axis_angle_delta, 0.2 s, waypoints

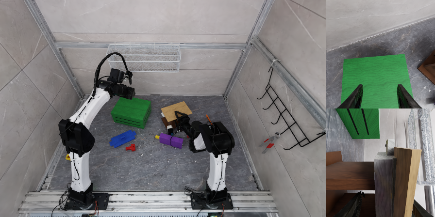R 450 -150 115, 83 56 -1, 1 1 100, 60. L 532 134 236, 62 -24 -75, -36 -93 0, 50. Camera -138 -54 877, 65 -1 -76, -1 -100 1

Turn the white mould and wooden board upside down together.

right position: 1.3 0.4 0.5; rotation: 0.20 -0.47 -0.86 2.1; gripper: 1.7
left position: -0.1 0.0 0.0; rotation: 0.24 -0.57 -0.78 0.8; gripper: 5.0
